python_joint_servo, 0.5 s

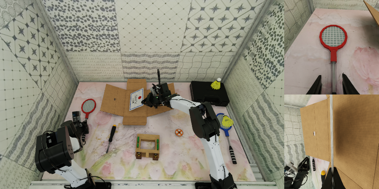R joints 27 135 101 -7 -37 52, 492 50 78, 26 80 -54, -2 -56 -83, 3. L joints 26 95 21 45 17 8, 358 424 51, 87 10 -48, 12 -99 2, 34. Camera -109 49 882, 64 1 -77, 0 -100 0
right.servo_j([0.466, 2.354, 1.756, -0.125, -0.643, 0.905])
right.gripper.move(0.003)
left.servo_j([0.451, 1.655, 0.369, 0.783, 0.298, 0.146])
left.gripper.move(0.034)

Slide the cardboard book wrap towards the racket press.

right.servo_j([0.468, 2.371, 1.726, -0.064, -0.629, 0.918])
right.gripper.move(0.000)
left.servo_j([0.463, 1.684, 0.369, 0.841, 0.338, 0.167])
